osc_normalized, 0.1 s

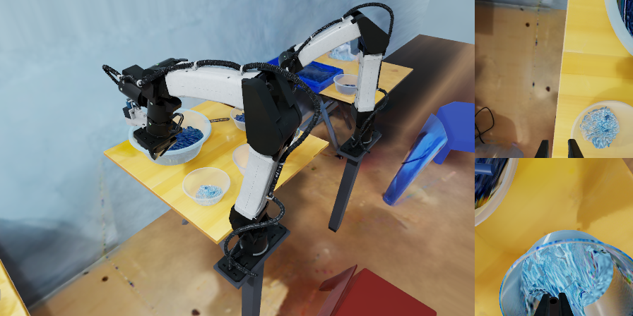R 245 -126 74, 11 -7 -99, -67 -74 -2, 8. L 295 356 192, 32 3 -95, 9 -100 0, 16. Camera -280 681 676, 52 -58 -62, -74 -67 0

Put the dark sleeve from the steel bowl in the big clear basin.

[0.000, 0.000, 0.000, 0.000, 0.000, 0.000, 1.00, 0.000, 0.000, 0.000, 0.000, 0.000, 0.000, 0.69]
